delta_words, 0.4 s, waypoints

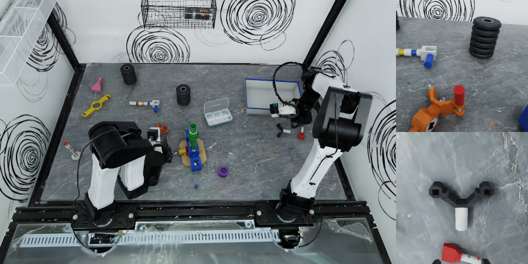R 405 785 545, 1 100 0, 14 0 99, 33. L -120 794 468, 10 21 97, 99 -8 -8, 31. Camera 860, 2 85 53, 100 -3 0

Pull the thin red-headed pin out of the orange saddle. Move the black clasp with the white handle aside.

R left 1 down 61 away 2 tipaway 0 close 1 L right 7 down 16 away 58 tipnear 1 ccw 7 tipright 1 close 1
